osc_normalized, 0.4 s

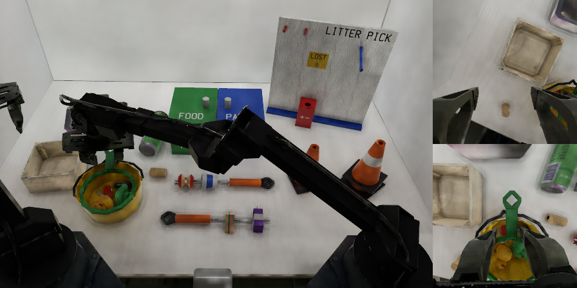R 303 275 91, 25 13 -96, 19 -98 -8, 41. L 272 467 211, 13 6 -99, 47 -88 1, 66. Camera -257 -6 697, 72 1 -70, 1 -100 0

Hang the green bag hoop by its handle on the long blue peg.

[-0.001, 0.002, -0.007, 0.000, 0.008, 0.006, 1.00, 0.000, 0.000, 0.000, 0.000, 0.000, 0.000, -1.00]
